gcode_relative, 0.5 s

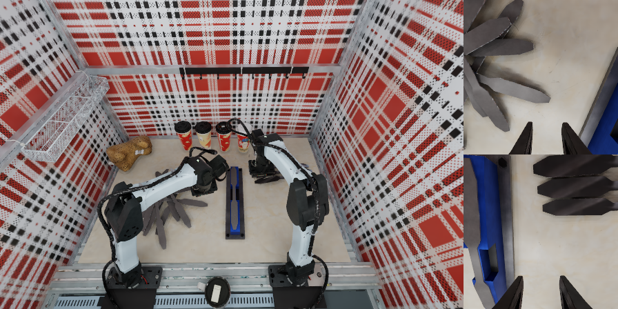R 364 -189 141, 9 2 -100, 7 -100 -1, 38. L 308 58 125, 30 15 -94, 29 -95 -6, 29. Camera -131 -67 883, 64 0 -76, -1 -100 -1

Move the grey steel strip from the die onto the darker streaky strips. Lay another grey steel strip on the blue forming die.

T1 G91 G1 X-26.2 Y61.8 Z-3.0 A-0.2 B3.7 C-1.6 S38.5
T2 G91 G1 X-0.3 Y66.7 Z-7.4 A0.8 B-0.6 C8.0 S27.9
